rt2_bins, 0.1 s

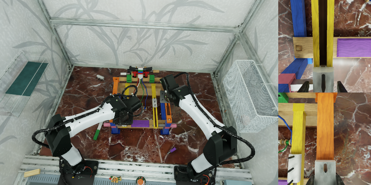R 358 -155 198, 53 2 -85, 5 -100 1, 26. L 225 77 135, 23 1 -97, 5 -100 0, 37. Camera -155 -23 967, 57 3 -82, 6 -100 0

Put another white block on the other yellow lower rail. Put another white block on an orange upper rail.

0 127 128 128 128 128 128 190 128 128 128 128 128 128 155
